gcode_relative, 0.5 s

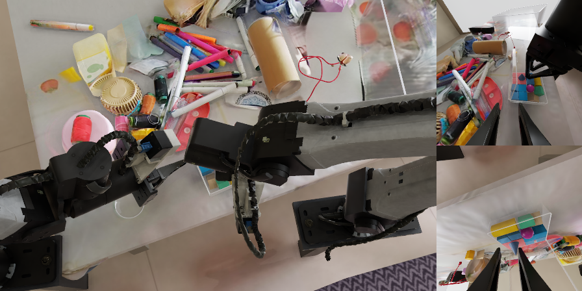R 122 -117 49, 35 8 -93, 9 99 12, 28. L 136 -11 76, 40 -81 -42, -91 -38 -14, 30. Camera -107 -52 700, 37 -5 -93, -14 -99 0

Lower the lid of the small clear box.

T1 G91 G1 X-0.1 Y-0.4 Z0.5 A0.0 B-0.2 C-0.1 S29.3
T2 G91 G1 X0.0 Y0.0 Z0.0 A0.0 B0.0 C0.0 S30.0
